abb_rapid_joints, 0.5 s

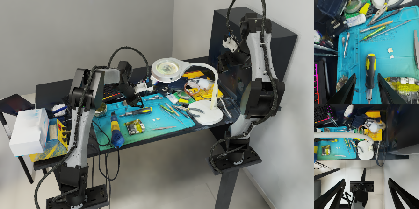R joints -22 64 91 -91 -11 -20, 195 -355 318, 47 1 -88, 1 -100 0, 93. L joints -32 128 101 -36 23 55, 415 -32 74, 14 -55 -82, -99 0 -17, 47. Camera -601 208 854, 76 -24 -61, -31 -95 0
T_ROB_R: MoveAbsJ [-22.4,63.6,91.4,-91.4,-10.8,-20.2], vmax, fine, tool0;
T_ROB_R: g_MoveTo 93.1;
T_ROB_L: MoveAbsJ [-32.5,128.3,101.4,-36.2,22.9,54.9], vmax, fine, tool0;
T_ROB_L: g_MoveTo 47.5;

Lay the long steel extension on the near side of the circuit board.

T_ROB_R: g_MoveTo 93.2;
T_ROB_L: MoveAbsJ [-33.1,133.6,108.8,-25.7,26.2,60.9], vmax, fine, tool0;
T_ROB_L: g_MoveTo 47.7;
